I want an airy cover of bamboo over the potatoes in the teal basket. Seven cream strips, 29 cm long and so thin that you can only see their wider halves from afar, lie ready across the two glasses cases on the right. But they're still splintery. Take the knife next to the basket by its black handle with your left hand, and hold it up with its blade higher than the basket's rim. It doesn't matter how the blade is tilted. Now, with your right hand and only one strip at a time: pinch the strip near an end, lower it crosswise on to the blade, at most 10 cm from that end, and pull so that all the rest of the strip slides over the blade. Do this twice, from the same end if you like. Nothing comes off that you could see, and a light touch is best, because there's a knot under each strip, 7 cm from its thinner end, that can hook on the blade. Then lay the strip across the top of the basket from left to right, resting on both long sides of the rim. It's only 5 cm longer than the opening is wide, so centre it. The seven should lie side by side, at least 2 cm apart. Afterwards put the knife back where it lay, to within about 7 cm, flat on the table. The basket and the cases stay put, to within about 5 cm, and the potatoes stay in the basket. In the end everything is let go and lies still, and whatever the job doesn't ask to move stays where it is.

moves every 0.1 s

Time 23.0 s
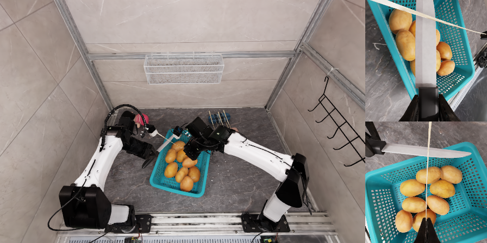C550 R505675350454584528551499586001 L470673343559580510572453450024

R498493498
R498493497
R499493497
R499493497
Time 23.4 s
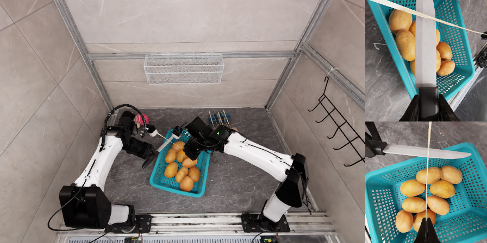C550 R504674349454584529551499586001 L470673343559580510572453450024

R499494498
R500496499
hold
hold
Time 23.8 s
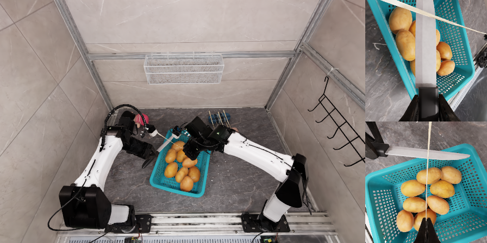C550 R504673349454584529552498586001 L470673343559580510572453450024

hold
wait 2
R492499501500500500507
R484499501
R480501505
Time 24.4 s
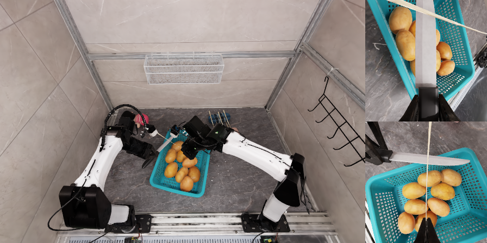C550 R501671349453583530552498586001 L470673343559580510572453450024

R482507508
R487509511
R488508511
R493510507
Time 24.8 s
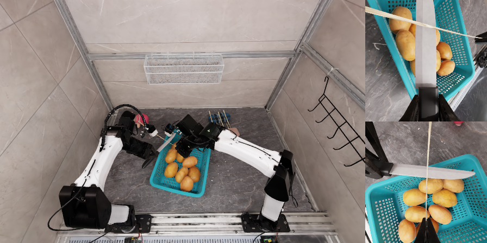C550 R496673352454584530552498586001 L470673343559580510572453450024

R498514504499500497500
R502517501498500496500
R502521500497500496500
R504522499497500495500
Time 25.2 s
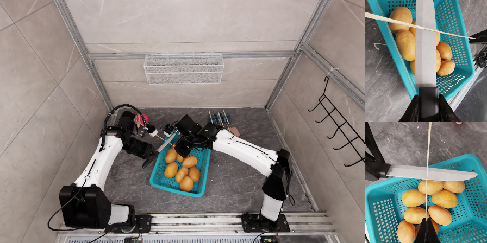C550 R495674352455584529552498586001 L470673343559580510572453450024

R505522498497500495500
R512520493497500495500
R518519488497500495500
R527515481497500495500
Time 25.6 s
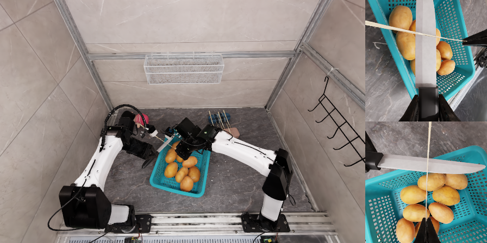C550 R498679351458586527552498586001 L470673343559580510573453450024

R535508475497500496500
R540507471497500496500 L501499501
R541506470498500496500 L501499501
R533506476498500497500
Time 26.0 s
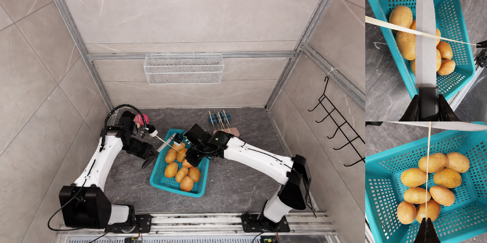C550 R509680343461588526552498586001 L470673343559580510573453450024

R533507476
R534510475
R536511474
R536510474499500499500
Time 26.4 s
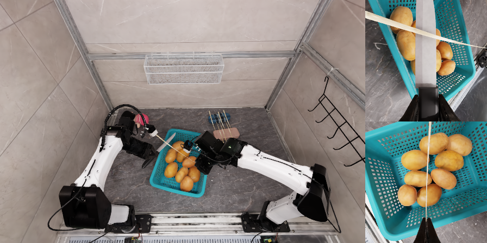C550 R520682335462589525552498586001 L470673343559580511573453450024

R535512474
R533514475
R533517475499500498500
R533519475
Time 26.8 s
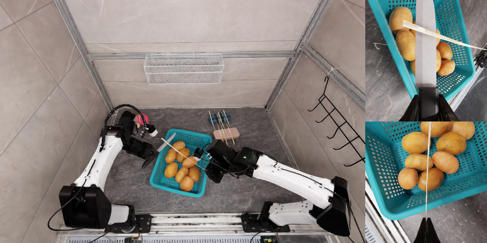C550 R530684327462589525552498586001 L470673343559580510572453450024

R531520477
R532521476
R533521475500500500500
R525518482
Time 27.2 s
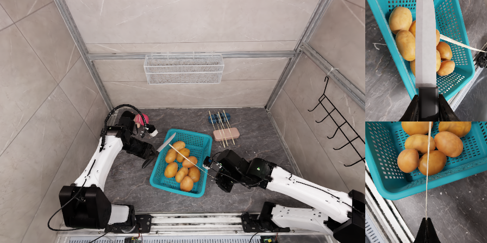C550 R540689320461589525551498586001 L470673343560580510572453450024

R522515484
R519513486
R513501491
R506485497498500497500
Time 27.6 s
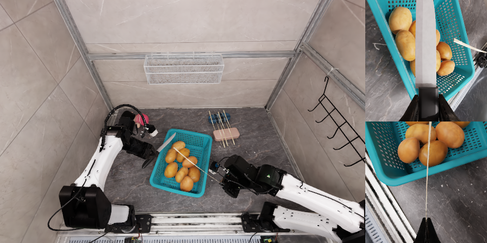C550 R544689317461588526551498586001 L470673343560580510572453450024

R498473503498500497500
R494465506498500497500
R499480502498500496500
R505494499498500496500
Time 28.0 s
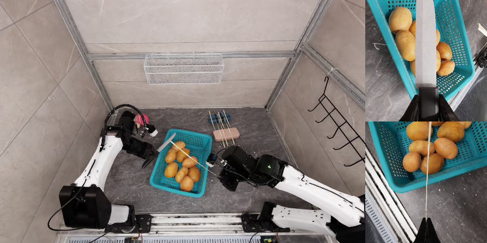C550 R541679319461589525551498586001 L470673343560580510572453450024

R508505496498500496500
R507506497498500497500
R505505498
R504504499
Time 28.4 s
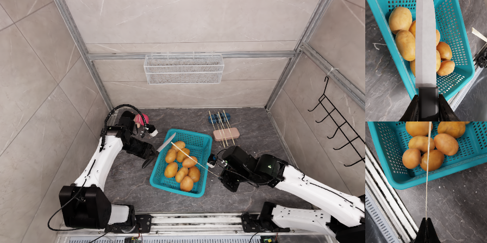C550 R542679318463590524551498586001 L470673343560580510572453450024

R503504499
R502503499
R502503499
R502503499
R501502499
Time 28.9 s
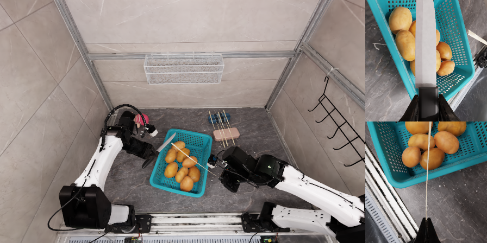C550 R543680318464590524551498586001 L470673343560580510572453450024

hold
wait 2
R489496509500500499500
R477491518
R467486526499500498500
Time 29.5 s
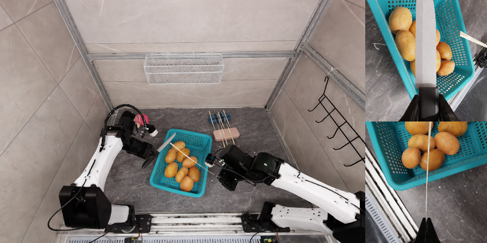C550 R540680320466591522551498586001 L470673343560580510572453450024

R471485522
R472486522
R470486523
R463486529501500501500
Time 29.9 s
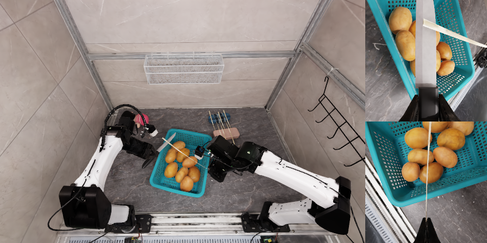C550 R530677327467592521551498586001 L470673343560580510572453450024

R471491523
R471492524
R469492525
R462492530
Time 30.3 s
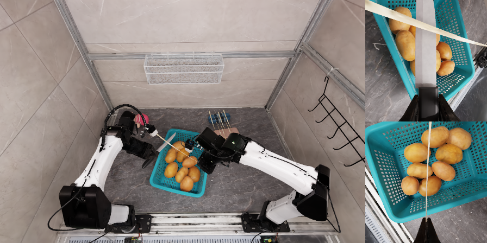C550 R520675334467592521551498586001 L470673343560580510572453450024

R471496524
R472497523
R469496525501501502500
R462496530502501503500
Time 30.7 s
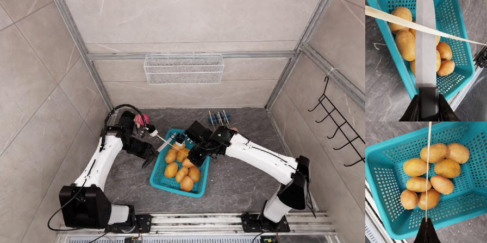C550 R511675341467592522551498586001 L470673343560580510572453450024

R471500523
R472501523501501502500
R468498526502501504500
R461497531503501505500
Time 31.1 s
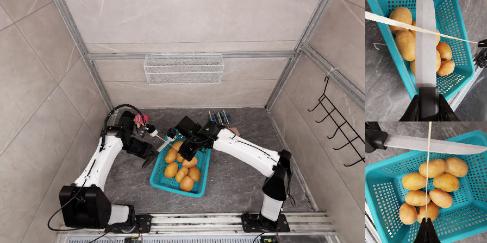C550 R501675348465591523551498586001 L470673343560580510572453450024

R470500524502501504500
R483506514500500501500
R494508506
R498510504499500499500
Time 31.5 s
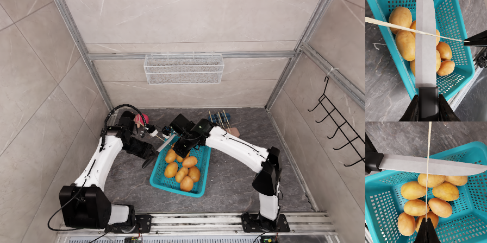C550 R497677351465591523551498586001 L470673343560580510572453450024

R499513502498500498500
R500515500498500497500
R502517499497501497500
R508517495497501496500
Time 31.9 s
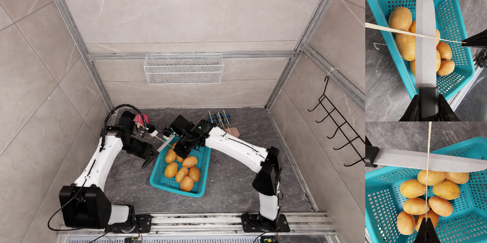C550 R497679351467592522551498586001 L470673343559580510573453450024

R513514491497501496500
R524512483497501495500 L501499501
R533510477496501493500 L502499502
R538507473496501494500 L502499503
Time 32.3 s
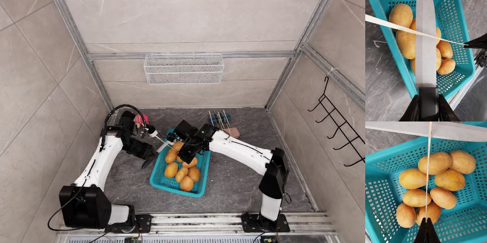C550 R504683345471594519551499586001 L470674342559580510573453451024

R537504473497501495500 L502499503
R530502478498501496500 L501499502
R529502479499501497500
R530503478499501497500
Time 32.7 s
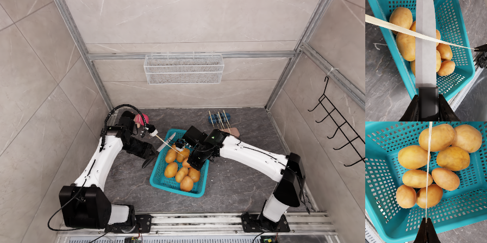C550 R516685338475596516550499586001 L470673343559580511572453450024

R532505477499501497500
R532504477499501498500
R532506476499501498500
R531506477499501498500
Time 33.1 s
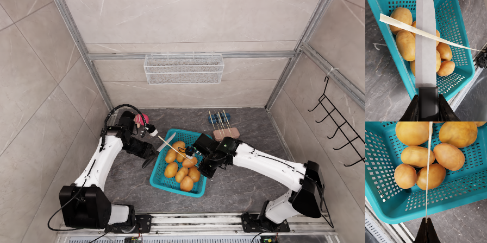C550 R527687330478597514550499586001 L470673343560580511572453450024

R530508477499501498500
R531510477499501497500
R527511479499501497500
R528510478
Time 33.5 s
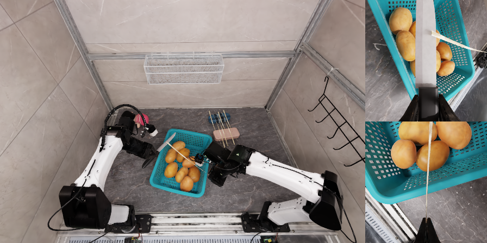C550 R537690323480597513550499586001 L470673343560580511572453450024

R529511476
R524508480
R520502491498501496500
R518498501496501493500
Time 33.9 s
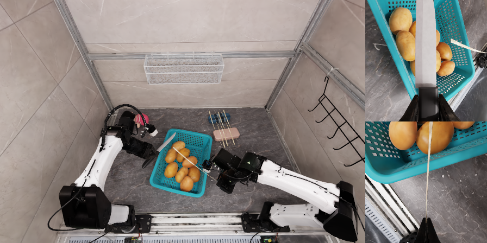C550 R545692317481597512550499586001 L470673343560580511572453450024

R524498514494501490500
R528495525493500489500
R529493531493499490500
R520495520495496492500
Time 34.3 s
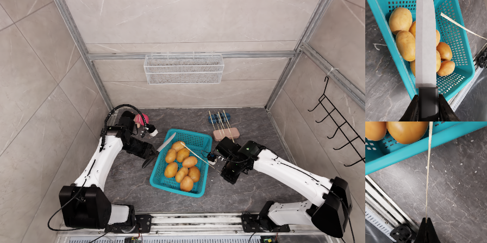C550 R554692327491599508555498584001 L470673343560580511572453449024

R506497520497492495500
R494498526499488497500
R488497538501487498500
R490498533502490499500
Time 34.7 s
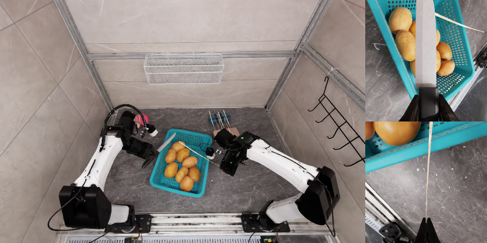C550 R553692335495600506547497588001 L470673343560580511572453450024

R489497535503489499500
R488497538503488499500
R486498546503488499500
R489500536502490499500
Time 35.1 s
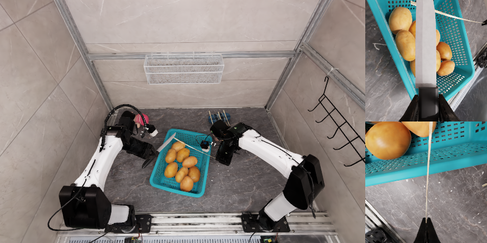C550 R549692347495600507538495592001 L470673343560580510572453450024

R489500535503490498500
R489498537503489498500
R487498544503488498500
R492501534502491498500
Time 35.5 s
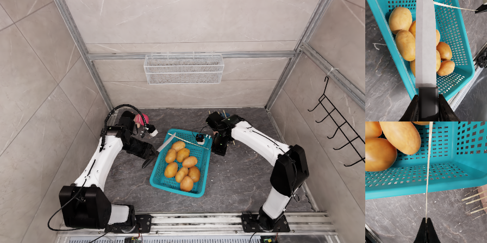C550 R545691360494599511529491595001 L470673343560580510572453450024

R493502532501490498500
R493502530501490498500
R491501533501490498500
R493503527500492497500
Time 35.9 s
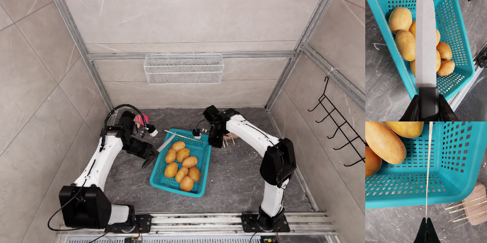C550 R541691370493599514520488597001 L470673343560580510572453450024

R496503520499493497500
R498507513498495496500
R501511507498497496500
R502513504498498496500
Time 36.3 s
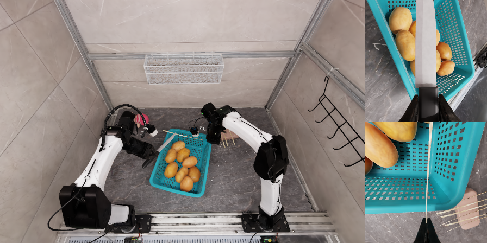C550 R540692375495599514515487598001 L470673343560580510572453450024

R501513504498499496500
R500514505498499496500
R500516505498499496500
R498515506498499496500
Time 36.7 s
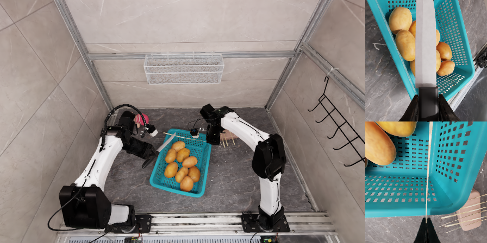C550 R541695375498599512514488598001 L470673343560580510572453450024

R498510506
R497507505
R498504504
R497502503
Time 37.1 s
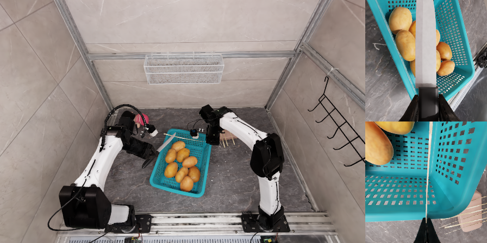C550 R541697376499599512513489598001 L470673343560580510572453450024

R497502503
R497502503
R499503502
R500503500
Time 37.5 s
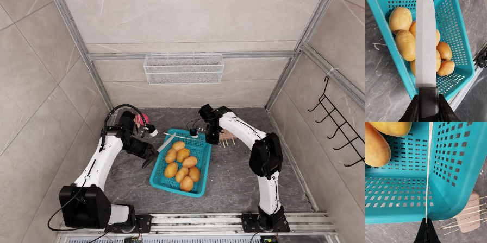C550 R540697377499599512513488598001 L470673343560580510572453450024

R501502499
hold
hold
hold
R500500499500500500518
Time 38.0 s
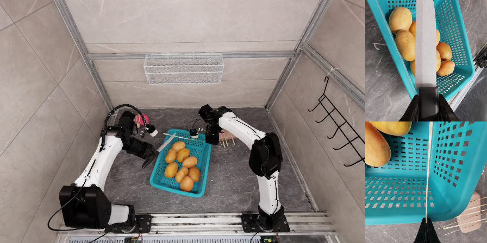C550 R540697377500599512513488598004 L470673343560580510572453450024

R500500499500500500518
R500500499500500500511
hold
hold
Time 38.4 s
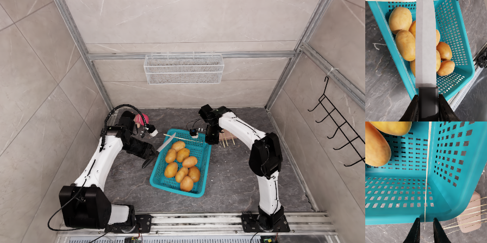C550 R540697377500599512513488598018 L470673343560580510572453450024

hold
R501482500501500505500
R502464500502499509500
R509463501504505512500
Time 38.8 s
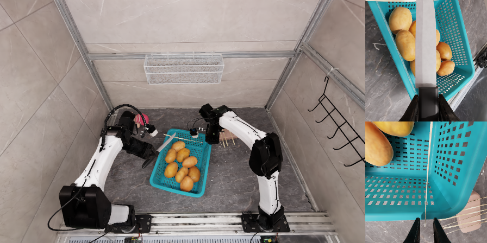C550 R541695377497599511513489599018 L470673343560580510572453450024

R518465502506513514500
R527476501507519515500
R528488503507522515500
R527495506507523515500
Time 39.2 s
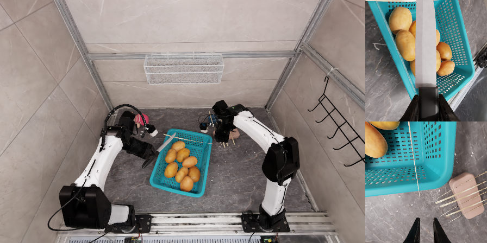C550 R551690376490598516531488594018 L470673343560580510572453450024

R524496511509524516500
R524494512510525517500
R524491513511525517500
R524490515512525517500
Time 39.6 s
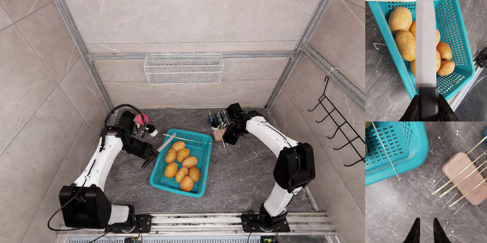C550 R562692376485596524555488583018 L470673343560580510572453450024

R524490515512525517500
R525491515512525516500
R526491515512525516500
R526492516513524516500
